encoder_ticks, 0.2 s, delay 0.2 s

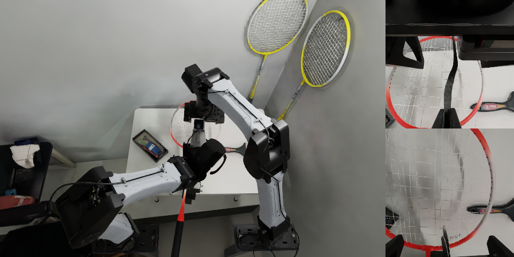R joints 31 120 115 -78 6 35, 376 -27 154, 15 -3 -99, -8 -100 2, 93. L joints -56 84 44 -1 -41 -33, 302 -12 152, 87 -10 -49, -9 -99 6, 8. Camera -98 39 859, 53 -3 -85, -2 -100 3
2399,3414,3356,1155,2117,2444,93,1413,3003,2553,2035,1581,1667,8

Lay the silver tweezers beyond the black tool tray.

2399,3414,3356,1156,2117,2443,95,1413,3014,2552,2020,1584,1675,4
